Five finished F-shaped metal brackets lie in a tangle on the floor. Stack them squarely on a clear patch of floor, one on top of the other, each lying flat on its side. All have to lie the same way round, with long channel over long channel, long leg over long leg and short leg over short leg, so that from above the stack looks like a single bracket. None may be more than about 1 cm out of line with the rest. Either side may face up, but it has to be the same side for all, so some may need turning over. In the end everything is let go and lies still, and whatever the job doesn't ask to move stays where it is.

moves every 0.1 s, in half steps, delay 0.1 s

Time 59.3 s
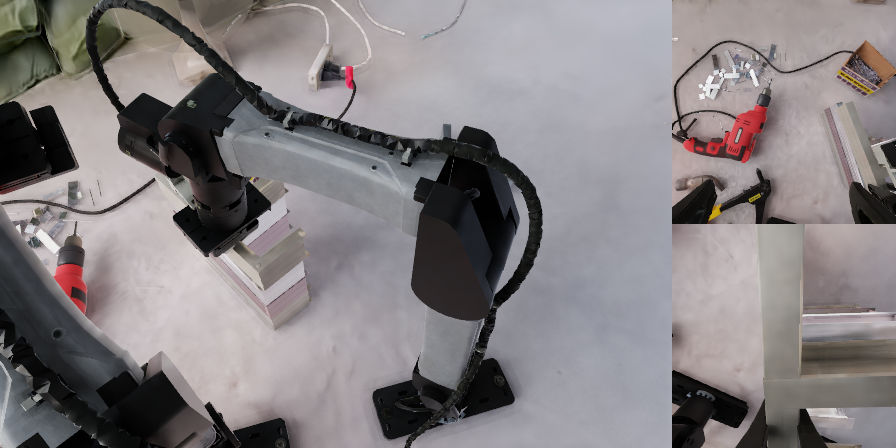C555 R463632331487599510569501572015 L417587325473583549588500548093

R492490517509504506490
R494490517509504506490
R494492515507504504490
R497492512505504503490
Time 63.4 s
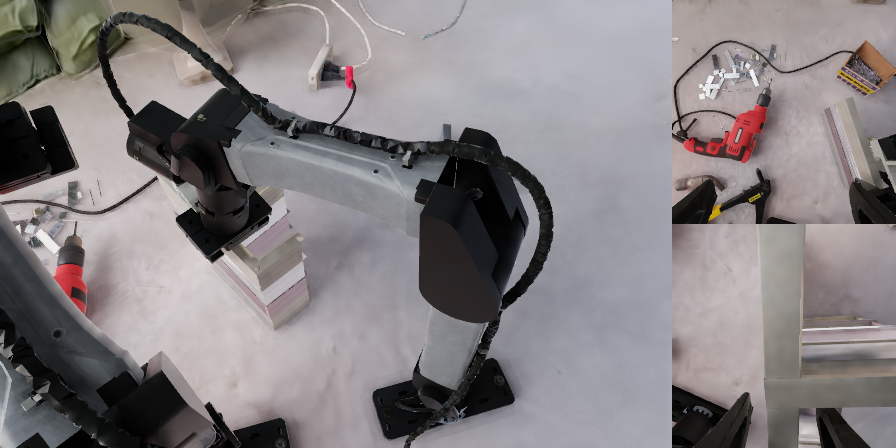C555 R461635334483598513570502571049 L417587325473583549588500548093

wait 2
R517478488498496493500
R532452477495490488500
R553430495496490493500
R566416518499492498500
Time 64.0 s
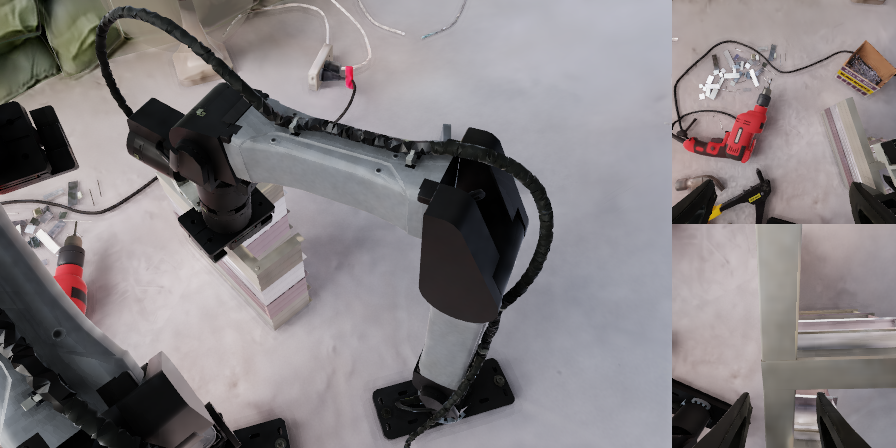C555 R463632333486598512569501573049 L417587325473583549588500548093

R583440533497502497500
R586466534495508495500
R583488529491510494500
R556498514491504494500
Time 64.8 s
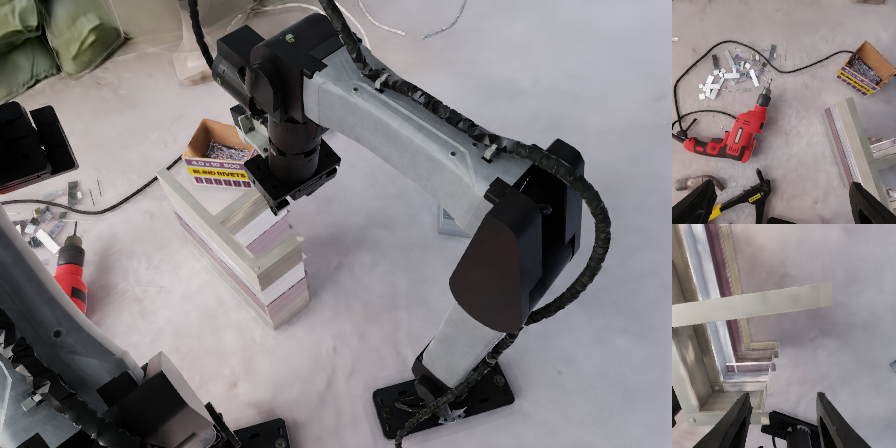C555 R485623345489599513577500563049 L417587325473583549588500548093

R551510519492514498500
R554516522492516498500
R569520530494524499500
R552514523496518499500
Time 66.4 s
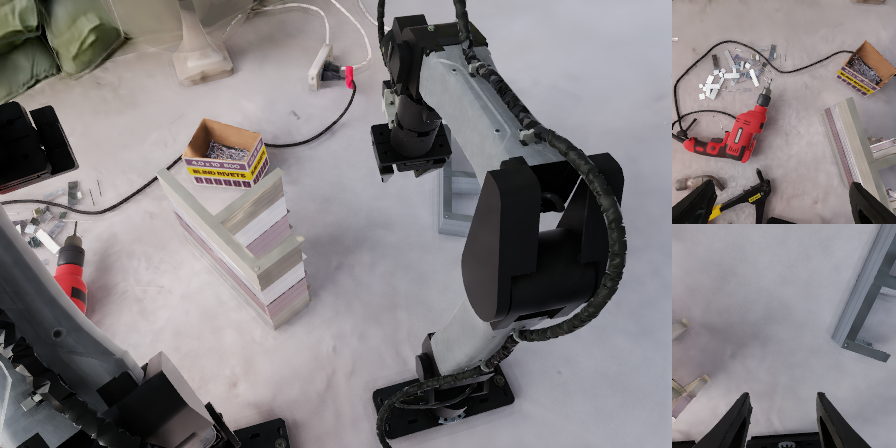C555 R525634366497598517599500516049 L417587325473583549588500548093

R546532540508520502500
R549542543506520501500
R561550546506524501500
R548544539503518503500
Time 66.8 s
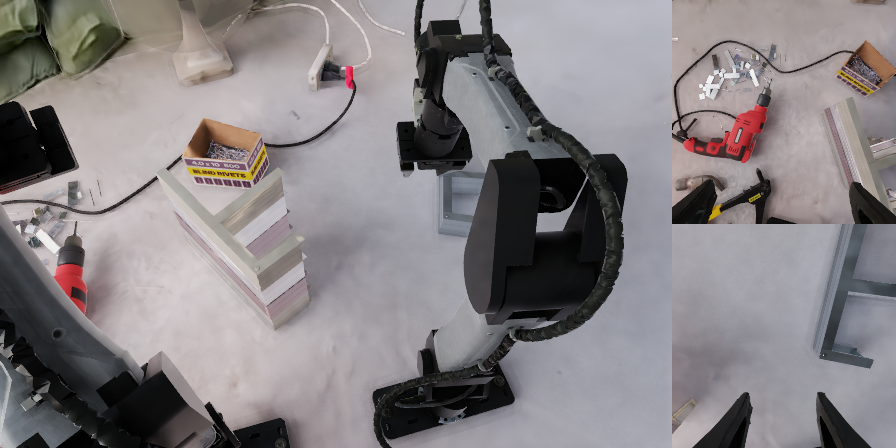C555 R533637370499598522600500506049 L417587325473583549588500548093

R539544534503514503500
R535542531504510501500
R534548527500510500500
R533546525500508502500
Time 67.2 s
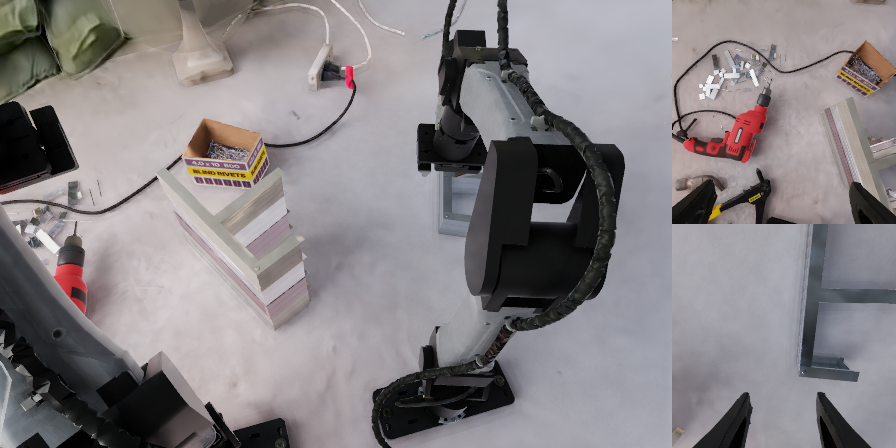C555 R542643375501597524600500495049 L417587325473583549588500548093

R524536520500506502500
R515534514498504501500
R510532511
R509534506493502502500
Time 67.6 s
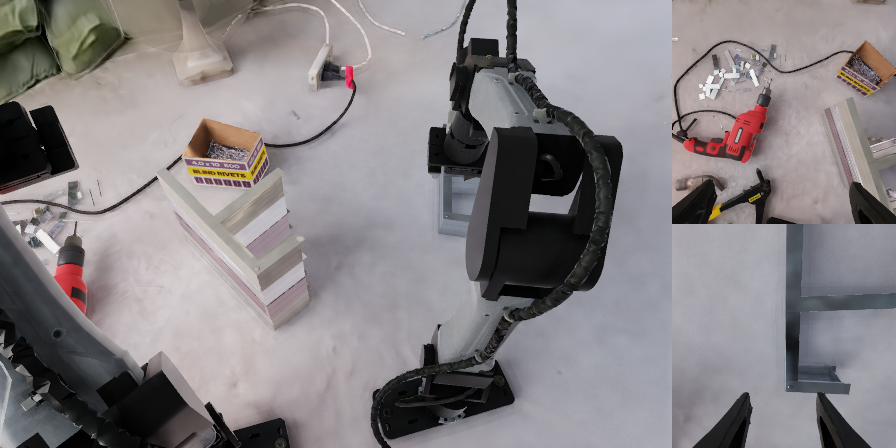C555 R547647378503597525599499490049 L417587325473583549588500548093

R507536504493502502500
R508534502493502502500
R506534501493502502500
R506534501493502502500
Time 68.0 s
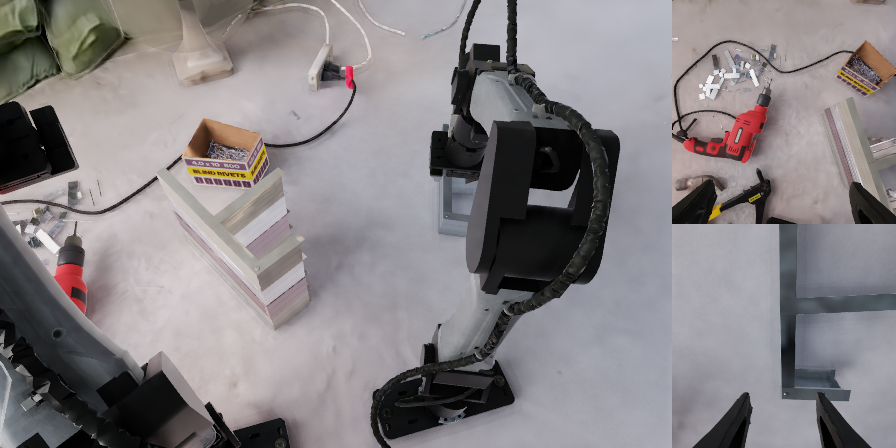C555 R549650378503597523599499489049 L417587325473583549588500548093

R503528503493500502500
R502524500493500502500
R500518502
R498516501
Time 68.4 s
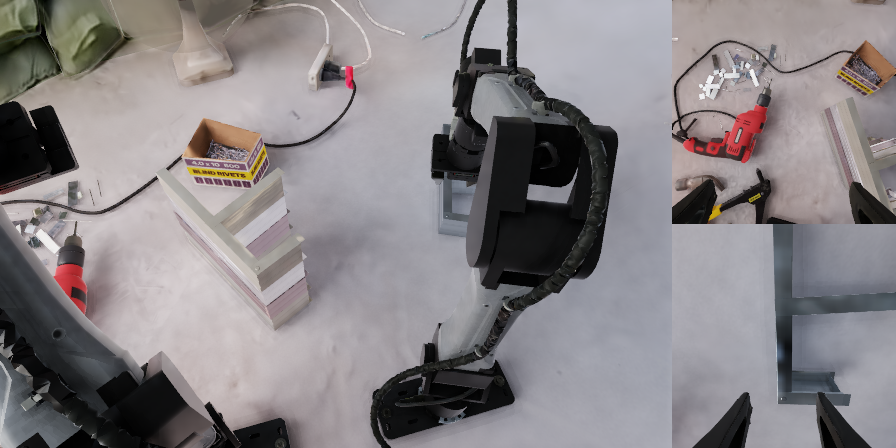C555 R550652378503597522599499488049 L417587325473583549588500548093

R498516501
R498516501
R498512501
R500506502
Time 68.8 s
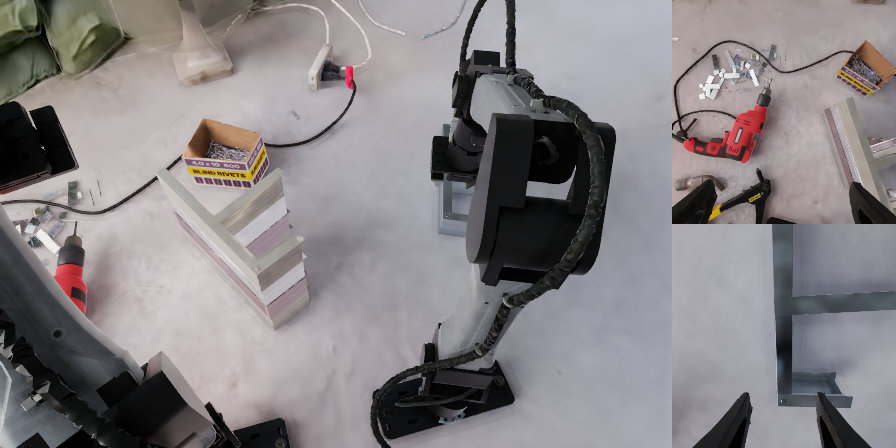C555 R550654378503598520599499488049 L417587325473583549588500548093

hold
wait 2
R500516516506500501500
R502532532513500499500
R503552530508500500500
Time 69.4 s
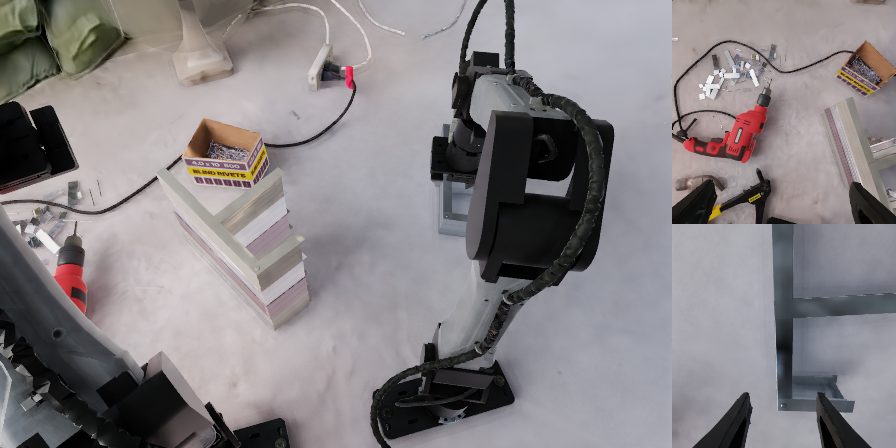C555 R550654378503598521599500488049 L417587325473583549588500548093

R502560517
R501550513
R502540509502500500500
R502532509
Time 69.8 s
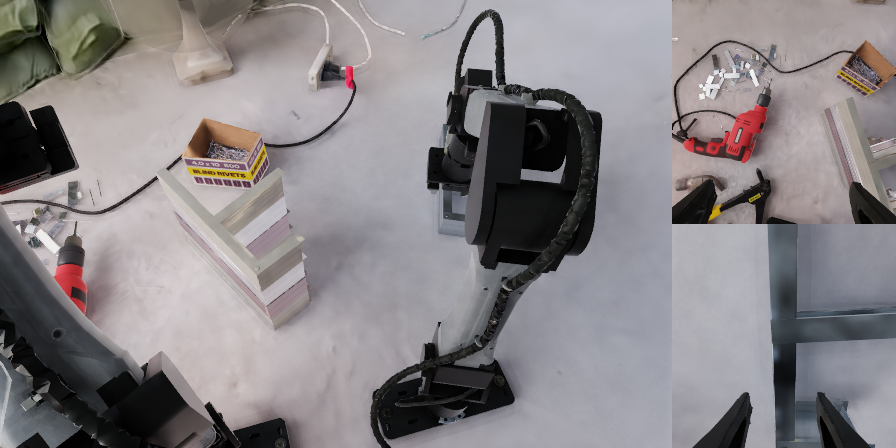C555 R550664381503597522599500488049 L417587325473583549588500548093

R501530504500500500500
R500528500
R499520498
R499518496498500500500
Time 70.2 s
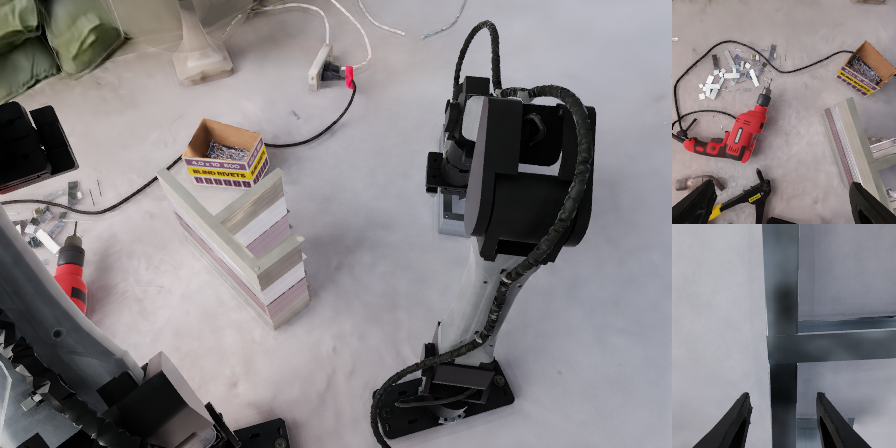C555 R550667383503597523599500488049 L417587325473583549588500548093

R498520493496498499500
R499524489
R499526487494500500500
R499520487
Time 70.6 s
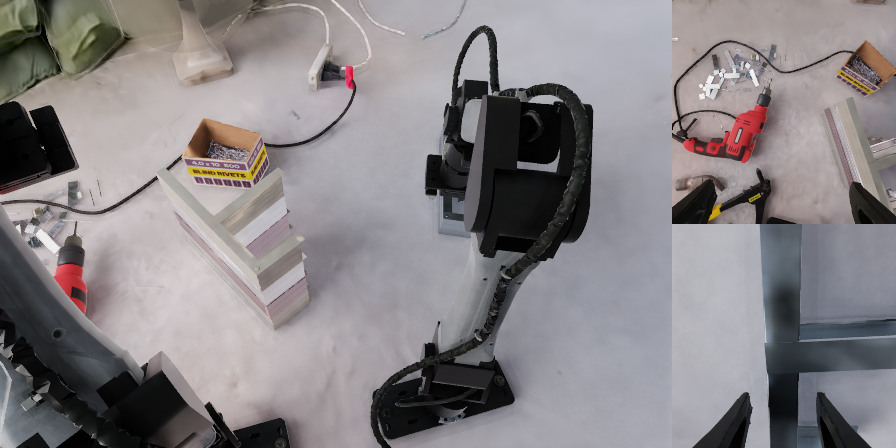C555 R550670383503597522599500488049 L417587325473583549588500548093

R498512493
R498508493
R500506494
R500506492
R498506491
R498506493
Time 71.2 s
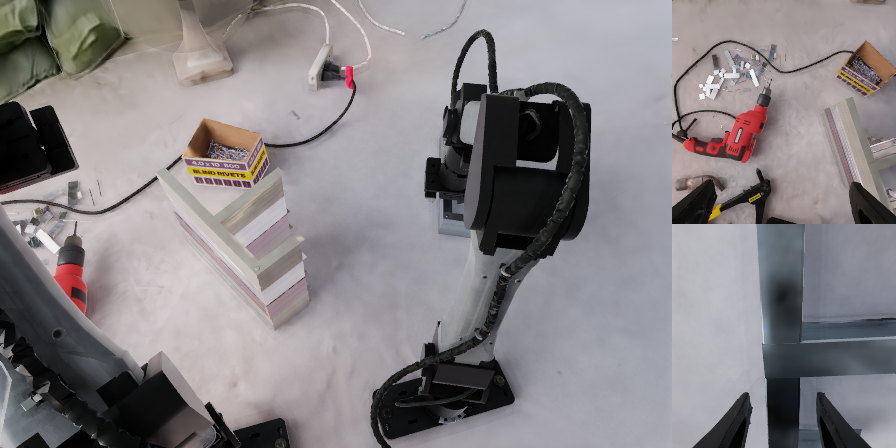C555 R550671382503598521599500488049 L417587325473583549588500548093

R500504494
hold
hold
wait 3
R500500500500500500460
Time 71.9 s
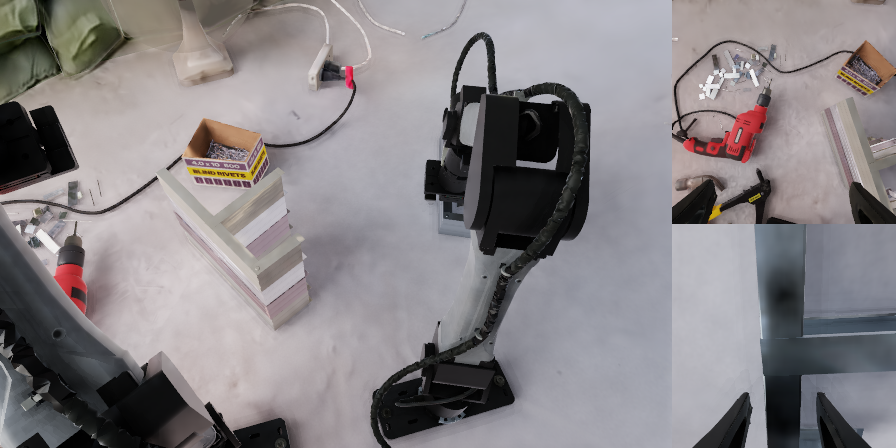C555 R550671382502598520599500488049 L417587325473583549588500548093

R500500500500500500460
R500500500500500500470
R500500500500500500486
R500500500500500500486
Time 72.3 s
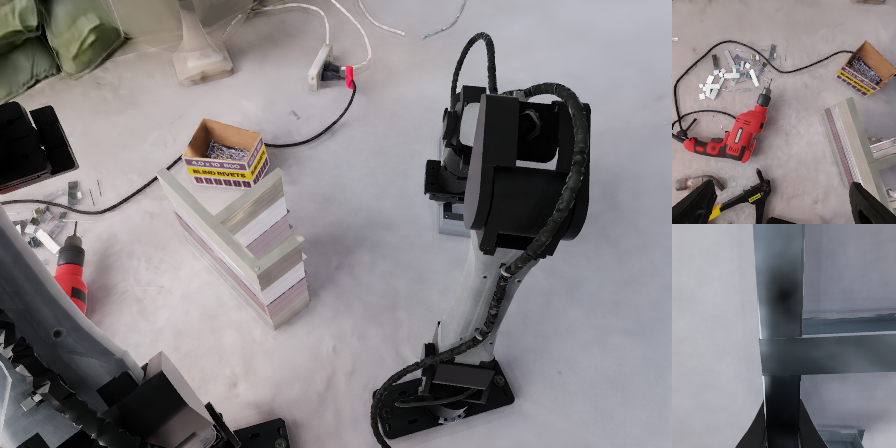C555 R550671382502598520599500488015 L417587325473583549588500548093

R500500500500500500486
R499486487494500500490
R498474477489500501490
R493450461487502501490
R490426448487504501490
R477398443492502500490
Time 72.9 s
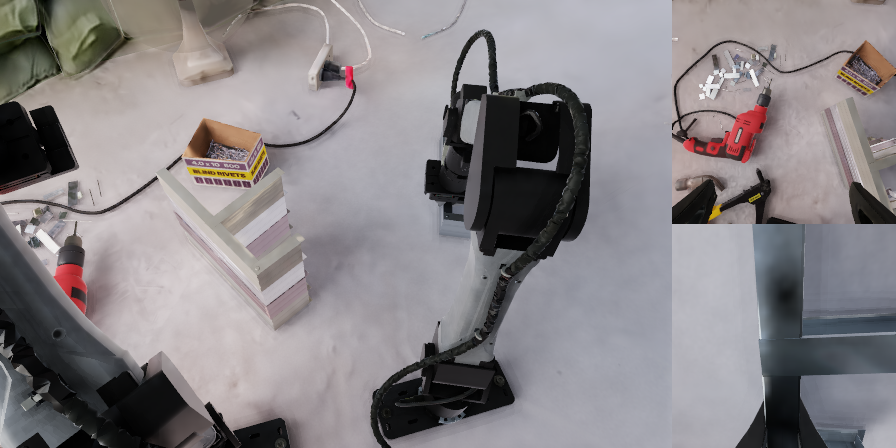C555 R550670379502599516599500488015 L417587325473583549588500548093

R466376453
R443366471507492498490
R427364478511484499490
R413376478509476498490
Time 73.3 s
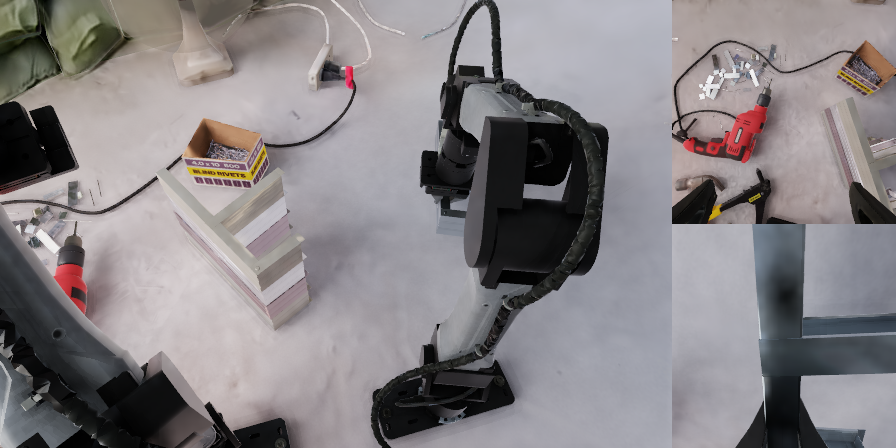C555 R543655372501599514600501491014 L417587325473583549588500548093

R409384477507472498490
R403394476504470499490
R401400473506468500490
R410410471506472500490
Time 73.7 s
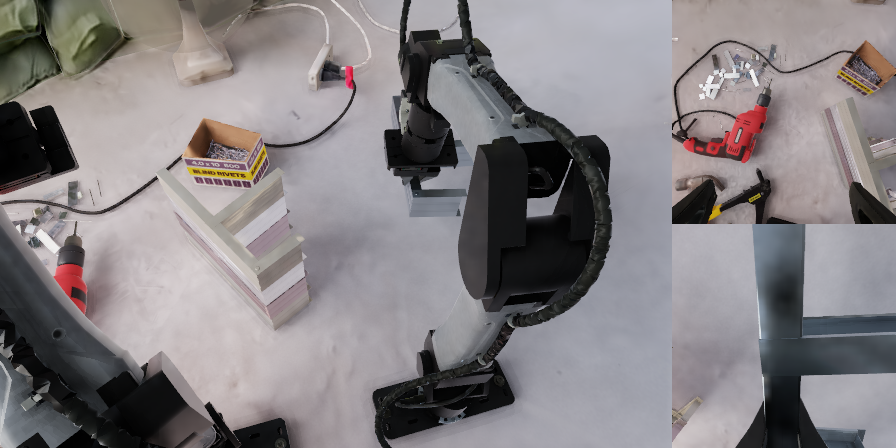C555 R527640369497599515600501509014 L417587325473583549588500548093

R420420472506474500490
R430428474506478500490
R433434473506480500490
R431440472506480500490
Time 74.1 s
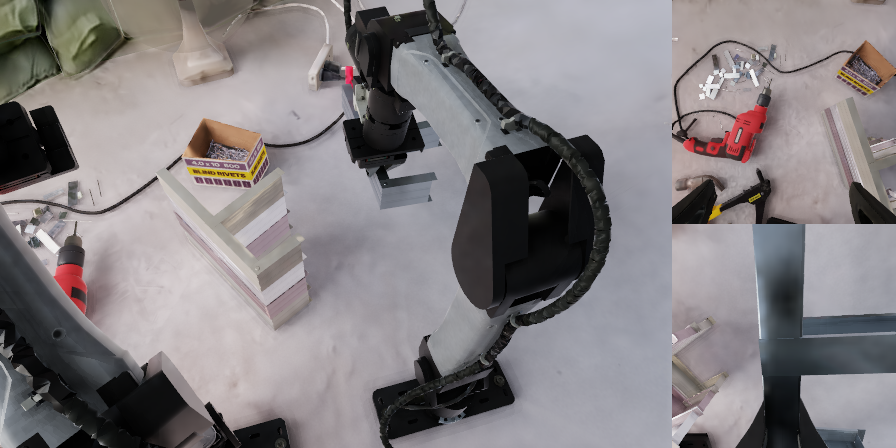C555 R512631365494599515597502526014 L417587325473583549588500548093

R431446472504480499490
R431450472504480499490
R431454470504478499490
R432454469506478500490
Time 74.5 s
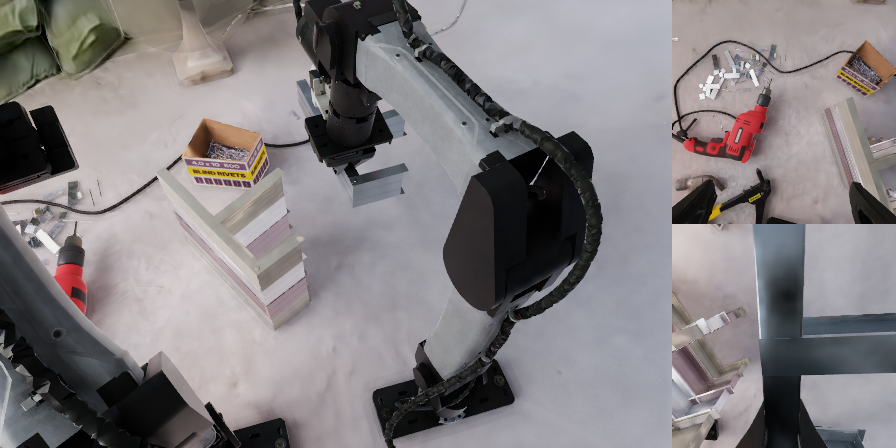C555 R500625360492599515592502539014 L417587325473583549588500548093

R433456465506478500490
R431456462506480500490
R433458461506480501490
R435462455508480502490
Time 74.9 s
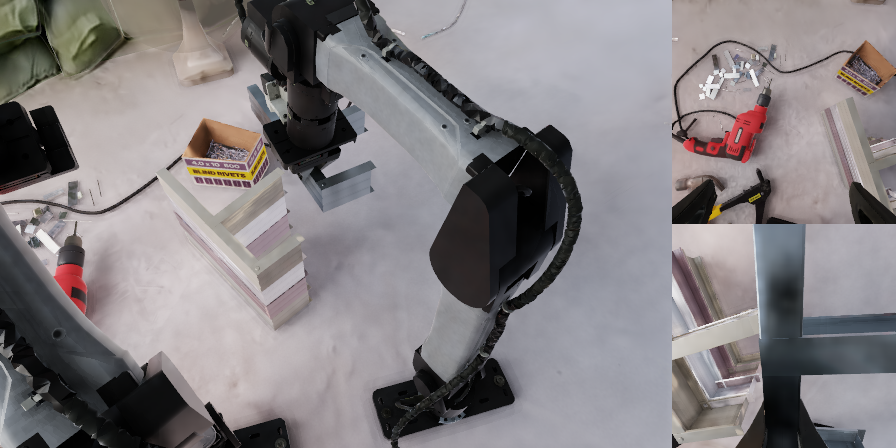C555 R487620354490599514585502552014 L417587325473583549588500548093

R438464452508482502490
R438466450508484502490
R438468450507486504490
R441472448509488504490
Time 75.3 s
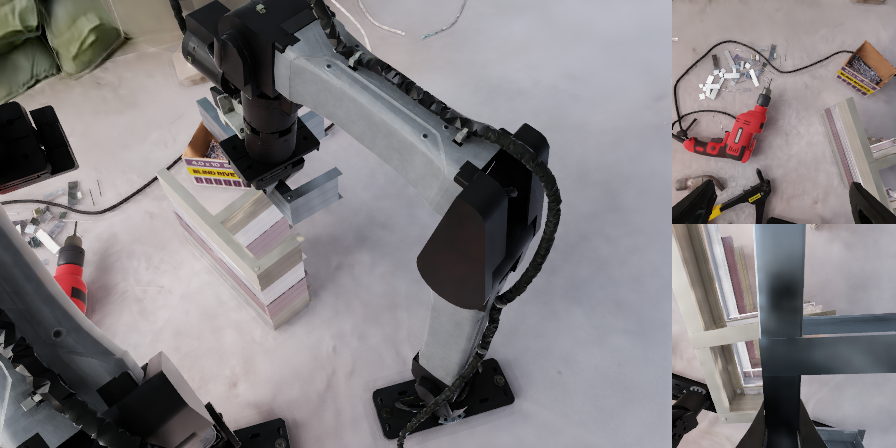C555 R476617345487598513577502563014 L417587325473583549588500548093

R446476452509492506490
R455482458509494506490
R465486469509496506490
R468488478511498507490
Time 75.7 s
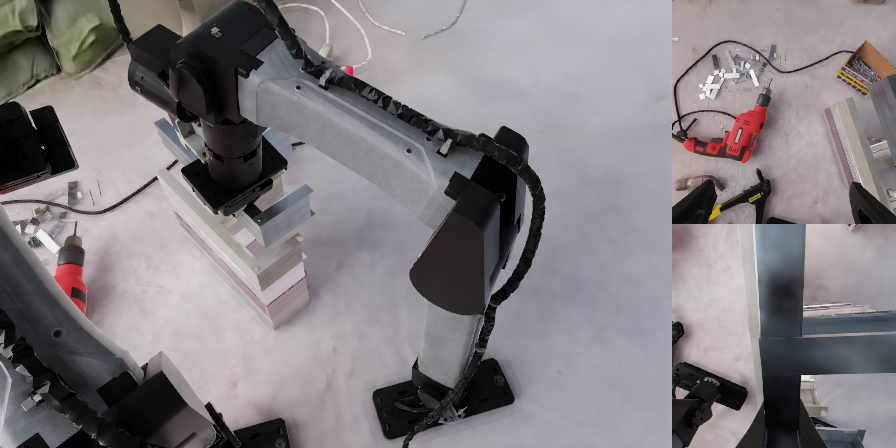C555 R468616335486598512572502569014 L417587325473583549588500548093

R471490485510498509490
R477490492509500506490
R488496497507500504490
R496500501507502504490
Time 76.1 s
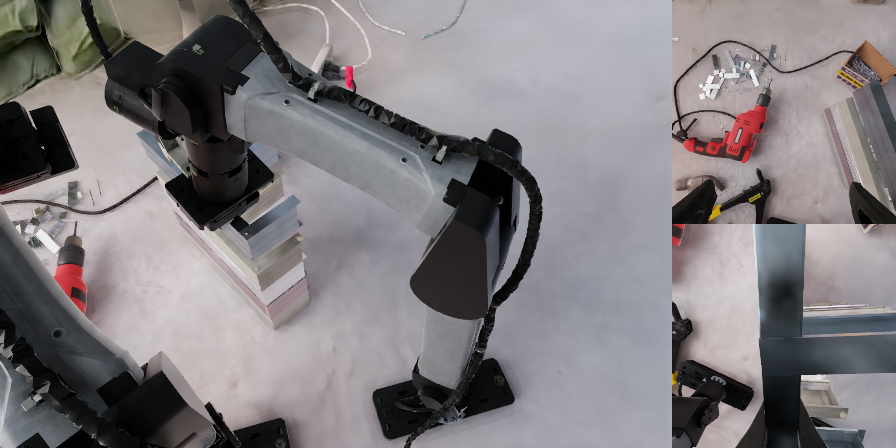C555 R464617331485598512570502571014 L417587325473583549588500548093

R498506501506502501490
R500504500506502501490
R498496500507500504490
R498494500507500504490
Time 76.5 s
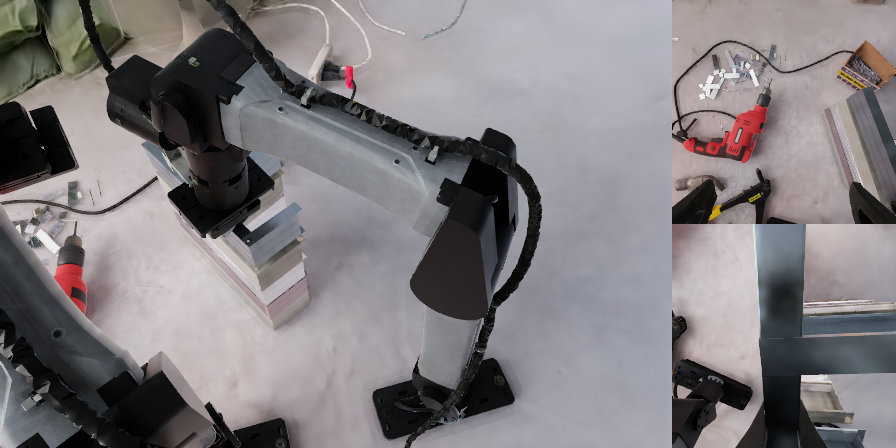C555 R465620330487599511570501571014 L417587325473583549588500548093

R498488501509500506490
R497482503508500508490
R497480503510502509490
R497478503510502509490
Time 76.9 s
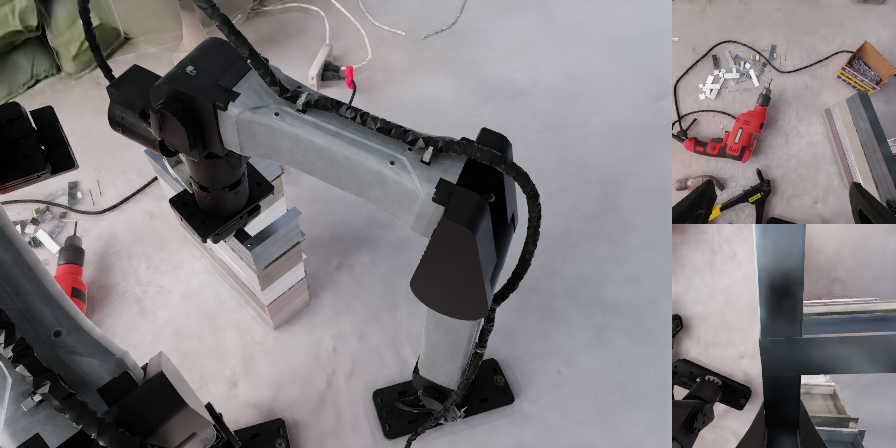C555 R465622330489599510570501571014 L417587325473583549588500548093

R499476504508502508490
R499478504508500508490
R499482504505500505490
R497490503
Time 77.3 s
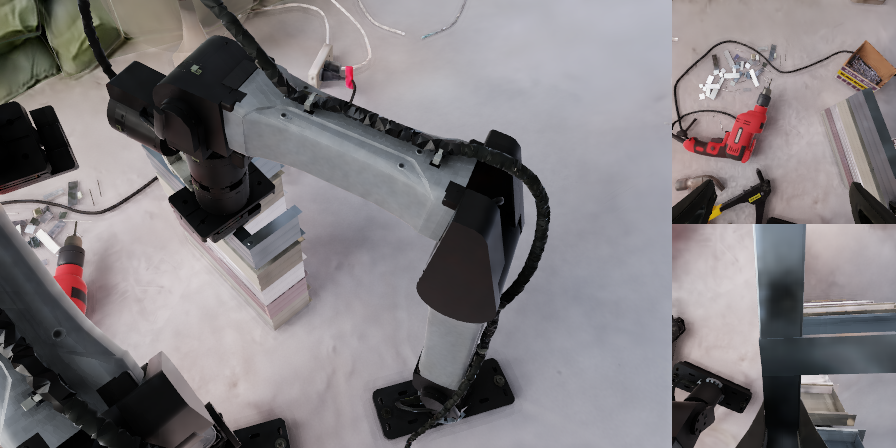C555 R465621330487598513570500571014 L417587325473583549588500548093

R498496501
R496496501
R496496501
R496496501
hold
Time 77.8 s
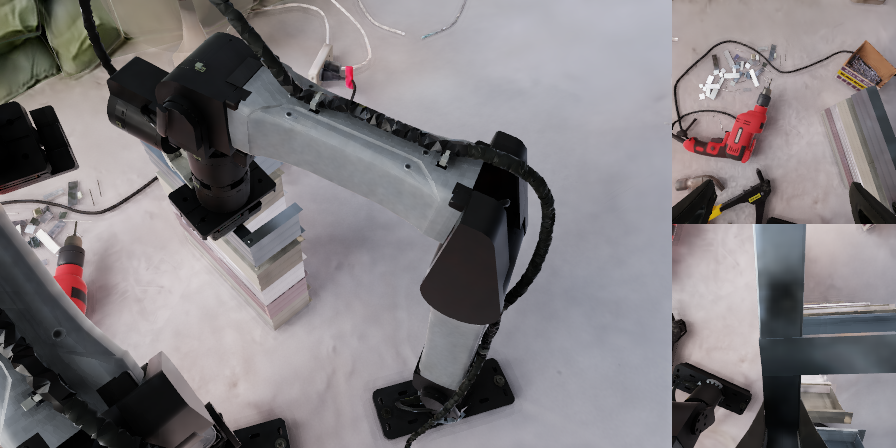C555 R465619330485598514570500571014 L417587325473583549588500548093

hold
R500504498
R500504498
R500504498
R500504500
R498512500496500501490
R496518499495500503490
R496518499493500502490
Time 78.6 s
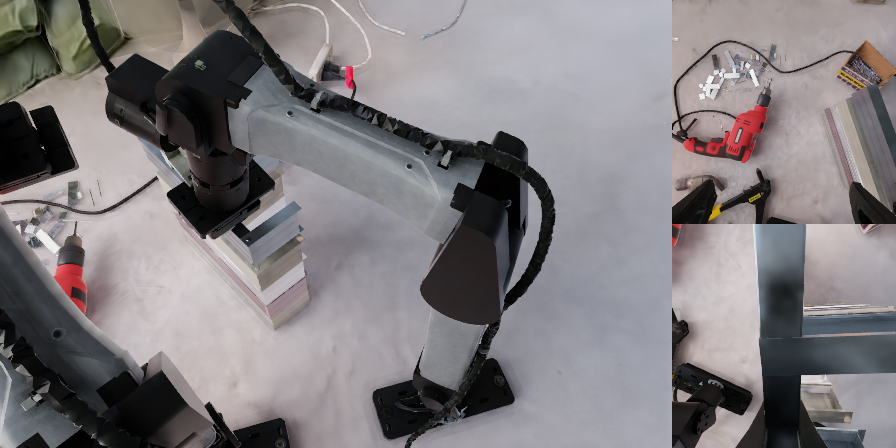C555 R464619330484598514570501571014 L417587325473583549588500548093

R498524500493500502490
R500522500
R502524499
R505520497496500501490
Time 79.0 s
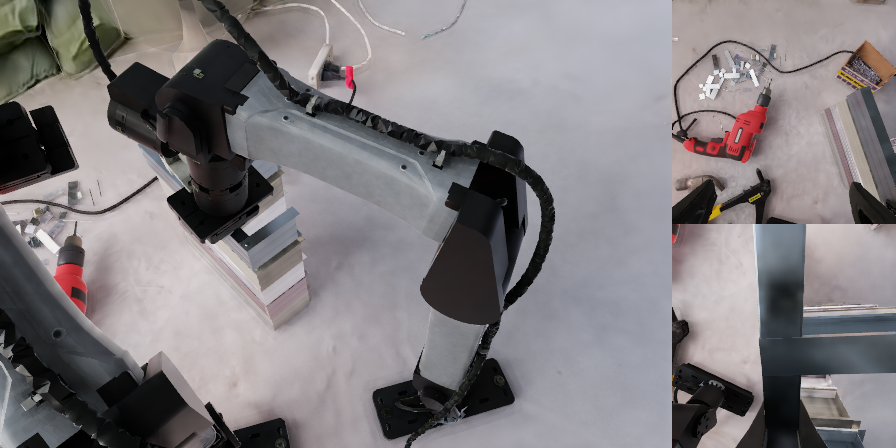C555 R464622330485598513570502571014 L417587325473583549588500548093

R505516497
R504510499
R504506499
R507502498
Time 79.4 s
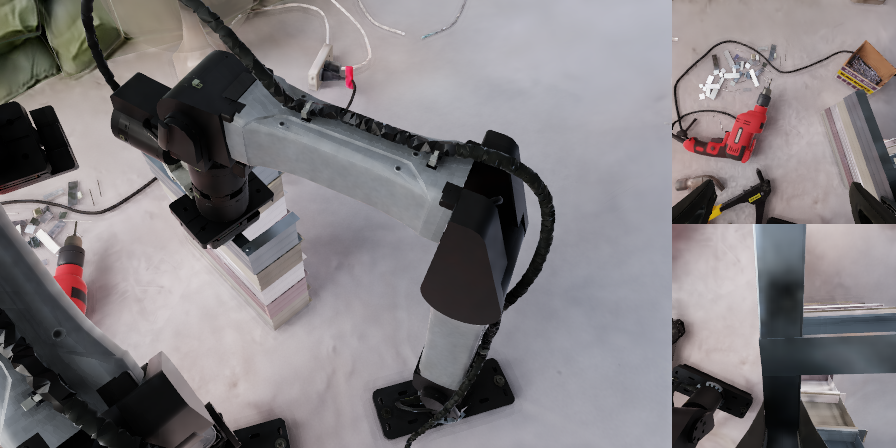C555 R464624330485598512570502571014 L417587325473583549588500548093

R507502498
R509502498
R509502498
R507500498
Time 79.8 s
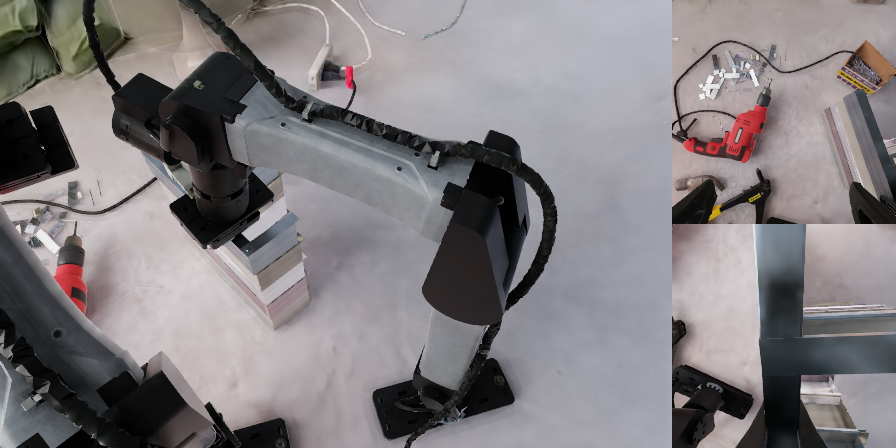C555 R464624330484598512570503571014 L417587325473583549588500548093

R505502497
R503502497
hold
hold
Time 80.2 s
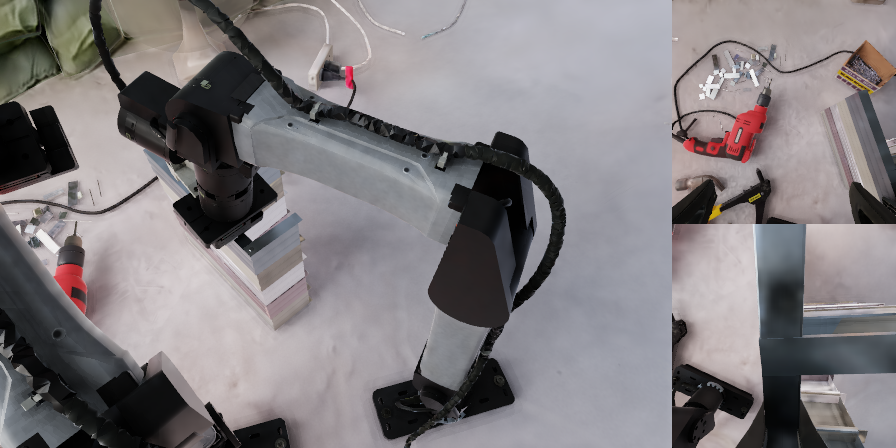C555 R465624330483598512570503571014 L417587325473583549588500548093

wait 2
R502502500499500496536
R502502500499500498536
R502502500499500498527
hold
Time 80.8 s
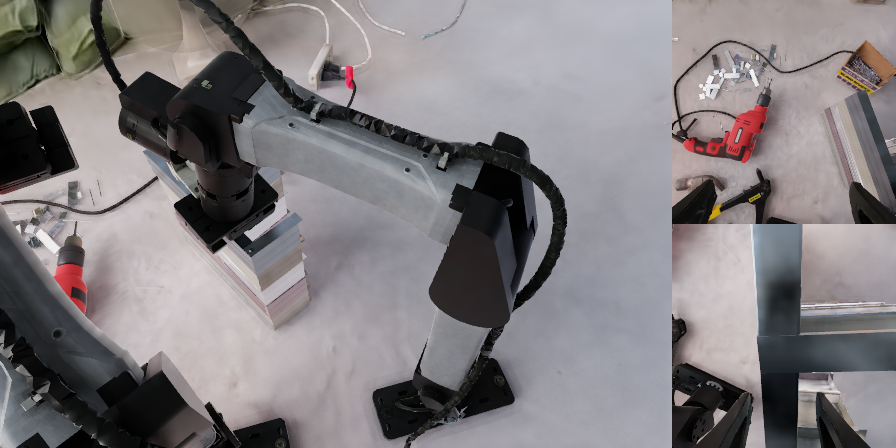C555 R465624330484598512570503571049 L417587325473583549588500548093

hold
hold
R505478495499500496500
R515456491
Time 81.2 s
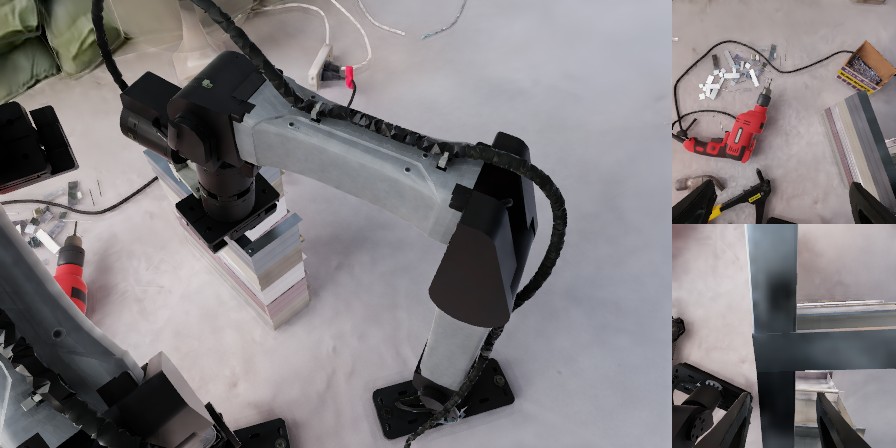C555 R465624330484598511570503571049 L417587325473583549588500548093

R510428492506500510500
R508420494511500523500
R532436481515502531511
R555446470519502538511
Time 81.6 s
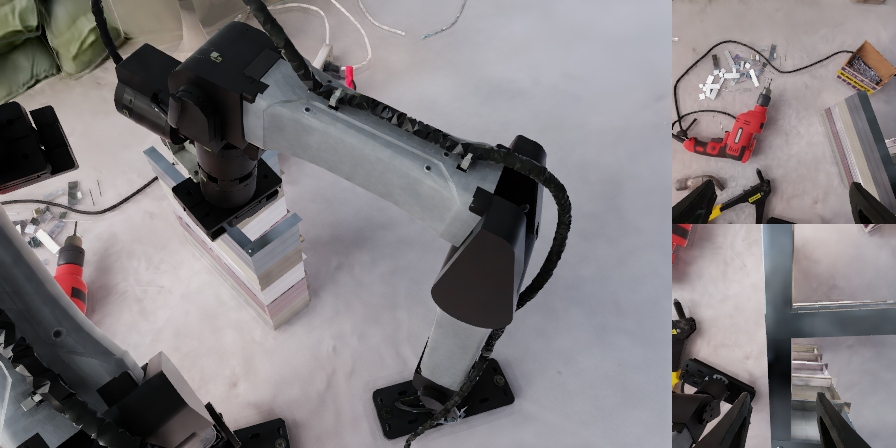C555 R467615329479597514570505571052 L417587325473583549588500548093

R571466462521502540517
R562478466521502540512
R531486483517502531506
R516492492515502524511
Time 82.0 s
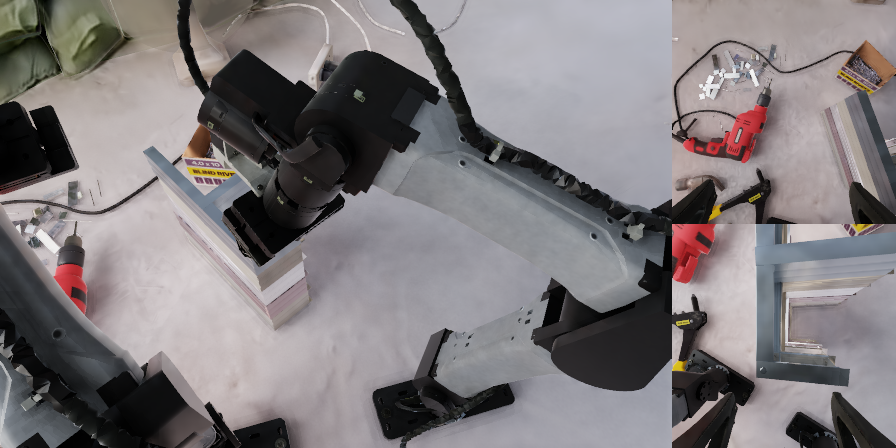C555 R481610322463590522568511572071 L417587325473583549588500548093

R510498494512504519511
R516502492510504517506
R518496492508504516500
R506492500507504514500
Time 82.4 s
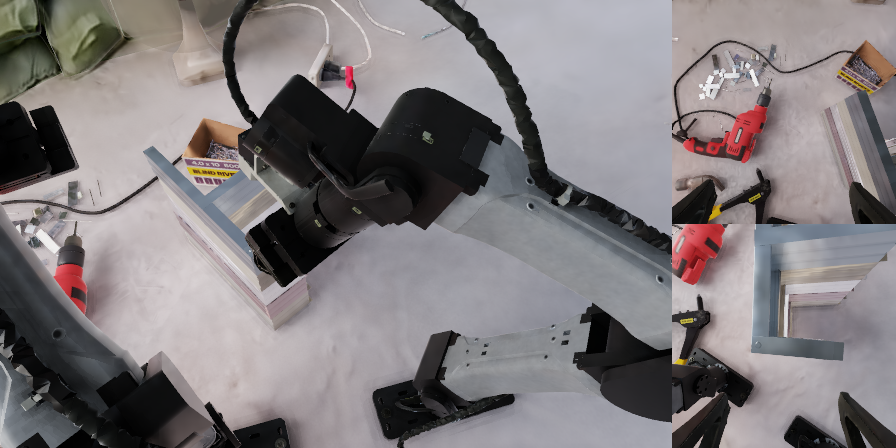C555 R486610319456586525567513573081 L417587325473583549588500548093

R501494502505504512512
R500498502505504512512
R502498500505504512506
R504494499505504512500
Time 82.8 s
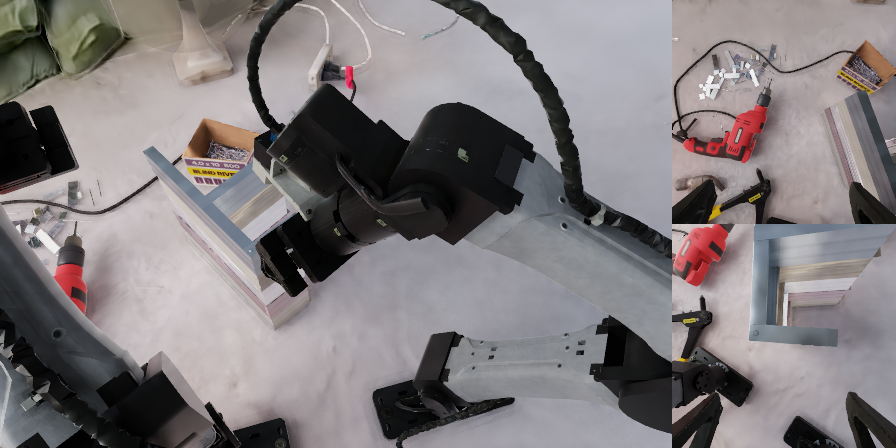C555 R489610318453584526566514573092 L417587325473583549588500548093

R502492499505504512500
R502494499505502512500
R500496500504502509500
R495496505504504507500
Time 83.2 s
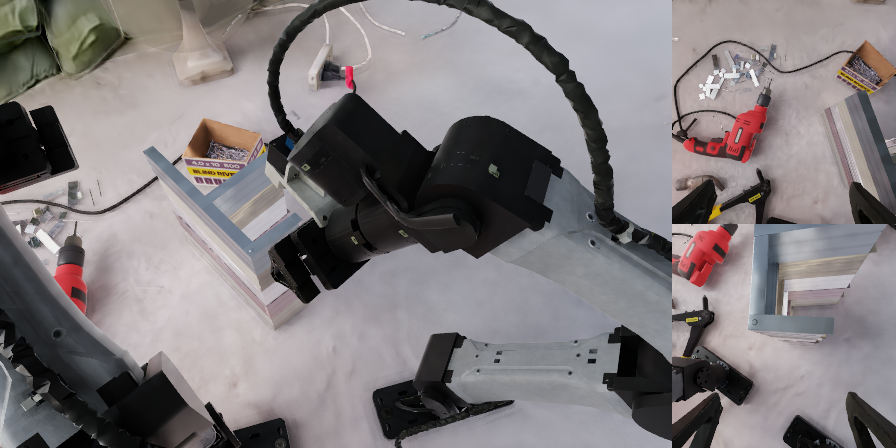C555 R491610316450582528566515574092 L417587325473583549588500548093

R490496506502504507500
R488496507503504505500
R488498507503504505500
R488498507503504505500
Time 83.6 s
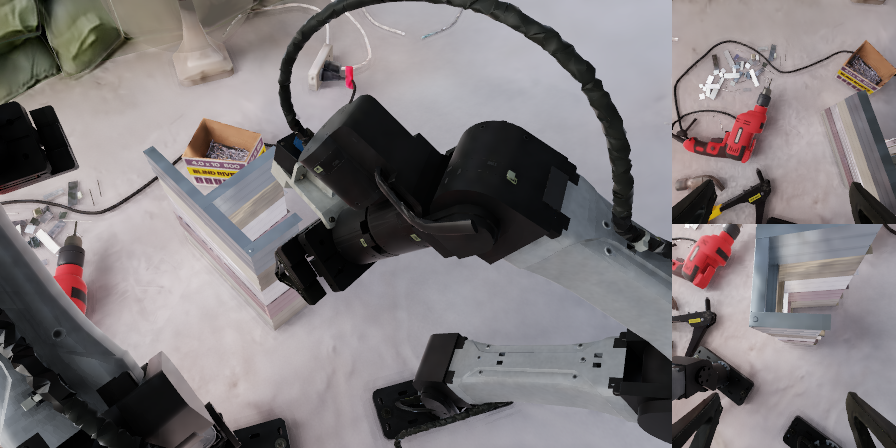C555 R492609316448581528566516574092 L417587325473583549588500548093

R490498506503504505500
R493498504
R495498503
R497498503
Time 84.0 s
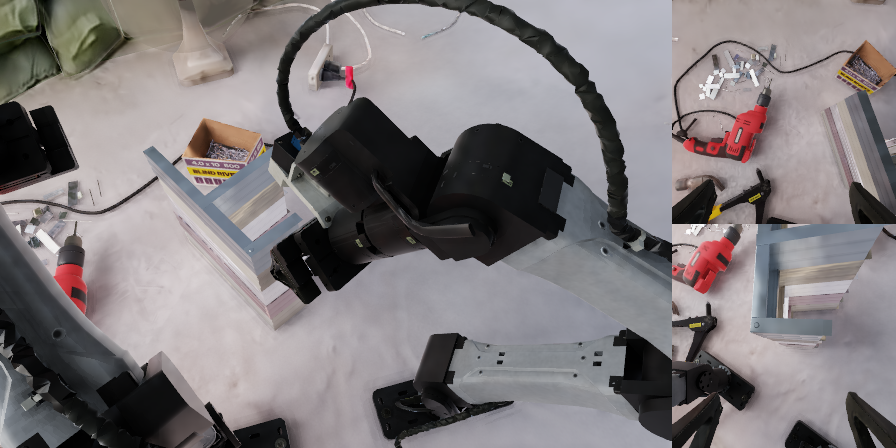C555 R491609316448580530566516573092 L417587325473583549588500548093

hold
hold
hold
hold
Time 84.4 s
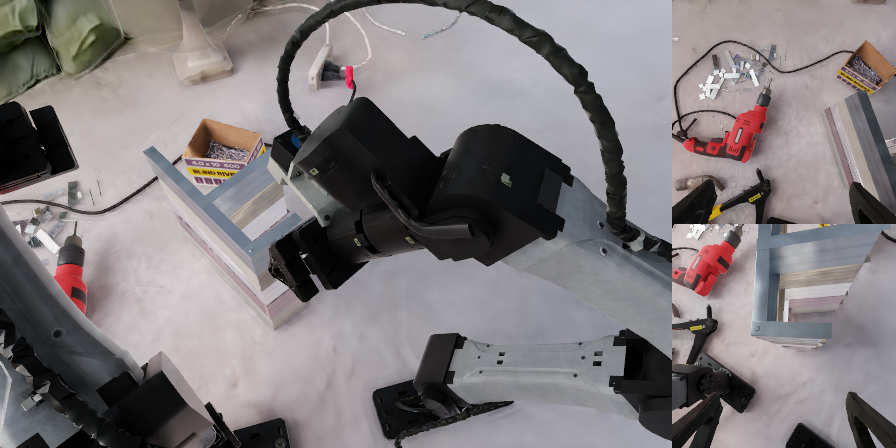C555 R490608317447579531567516573092 L417587325473583549588500548093

hold
hold
hold
hold
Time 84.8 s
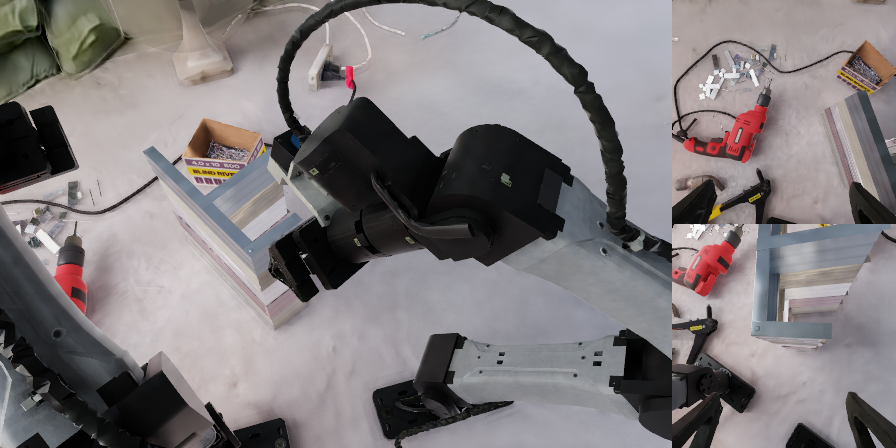C555 R490608317447579531567516573092 L417587325473583549588500548093

hold
hold
hold
hold
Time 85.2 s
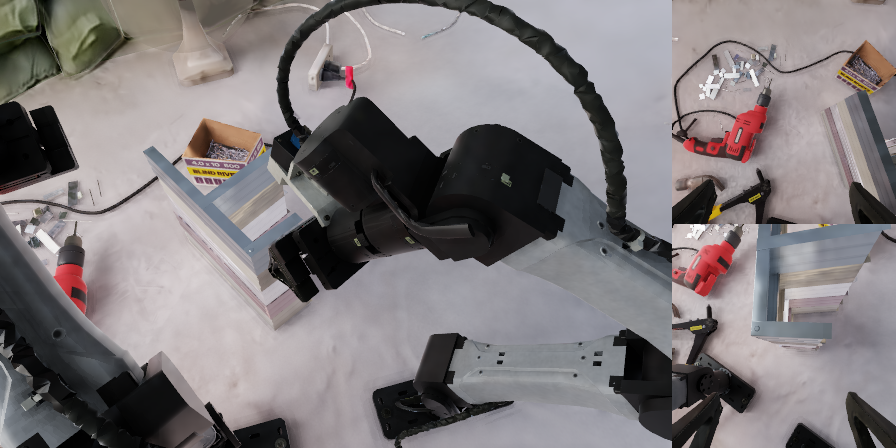C555 R490608317447579531567516573092 L417587325473583549588500548093

hold
hold
hold
hold
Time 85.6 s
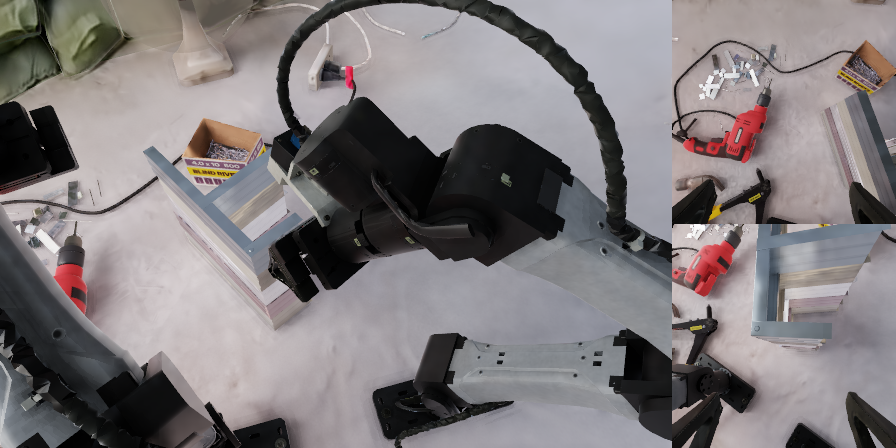C555 R490608317447579531567516573092 L417587325473583549588500548093

done
